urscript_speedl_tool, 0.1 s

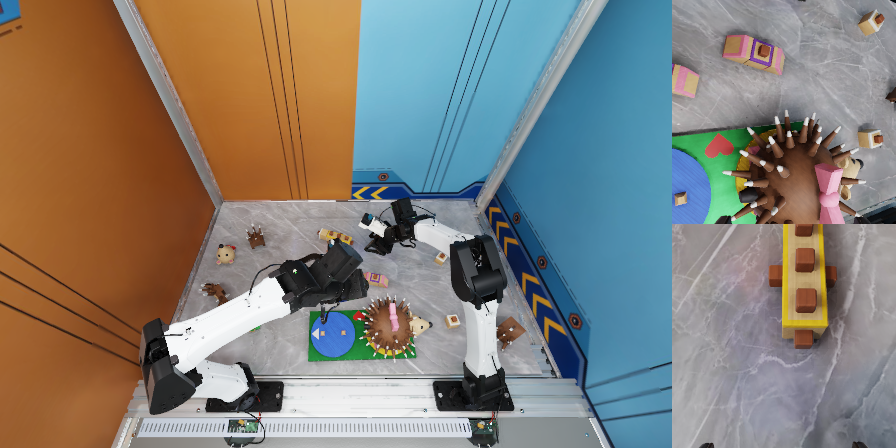R 119 813 597, -63 74 25, 36 -2 93, 60. L 48 649 335, 48 78 40, 87 -50 -6, 56. Camera 884, 0 76 65, 100 1 0

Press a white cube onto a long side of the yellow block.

speedl(in_tool([-0.007, 0.010, 0.055, -0.03, 0.36, 0.04]), a=5) # right
rq_move(95) # right
speedl(in_tool([0.000, 0.000, 0.000, 0.00, 0.00, 0.00]), a=5) # left
rq_move(107) # left
